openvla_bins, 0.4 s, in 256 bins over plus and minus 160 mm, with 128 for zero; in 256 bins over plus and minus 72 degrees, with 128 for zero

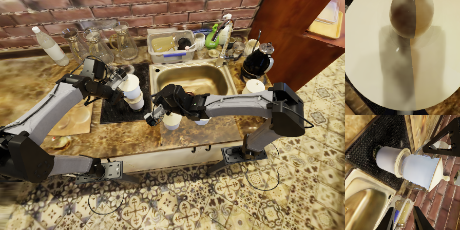R -83 -71 678, -68 -25 69, -48 -55 -68, 29. L -246 -91 711, 28 4 96, 80 54 -26, 16. Camera 761, -1 -45 -89

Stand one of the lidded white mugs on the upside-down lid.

128 128 128 128 128 128 84 128 129 128 128 128 128 0
